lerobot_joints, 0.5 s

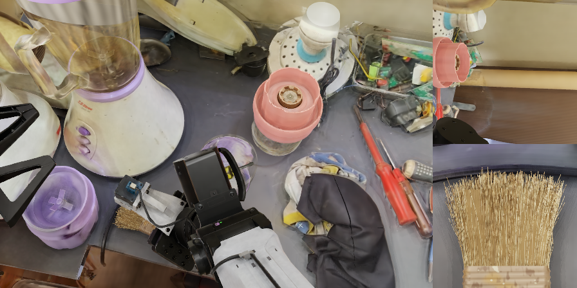R joints 30 99 49 -12 -23 -36, 288 108 29, 17 57 -81, 95 -30 -1, 40. L joints 48 75 67 -63 79 -16, 283 205 298, 77 -61 -18, 10 -16 98, 94. Camera 123 -1 666, 45 6 -89, 14 -99 0
{"right_j1.pos": 30.3, "right_j2.pos": 98.9, "right_j3.pos": 49.2, "right_j4.pos": -12.2, "right_j5.pos": -23.5, "right_j6.pos": -36.2, "right_grip.pos": 42, "left_j1.pos": 47.9, "left_j2.pos": 75.0, "left_j3.pos": 67.4, "left_j4.pos": -63.1, "left_j5.pos": 79.0, "left_j6.pos": -16.1, "left_grip.pos": 99}

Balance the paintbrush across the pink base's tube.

{"right_j1.pos": 30.2, "right_j2.pos": 98.7, "right_j3.pos": 49.3, "right_j4.pos": -11.1, "right_j5.pos": -23.3, "right_j6.pos": -36.4, "right_grip.pos": 0, "left_j1.pos": 47.9, "left_j2.pos": 75.0, "left_j3.pos": 67.4, "left_j4.pos": -63.1, "left_j5.pos": 79.0, "left_j6.pos": -16.1, "left_grip.pos": 100}
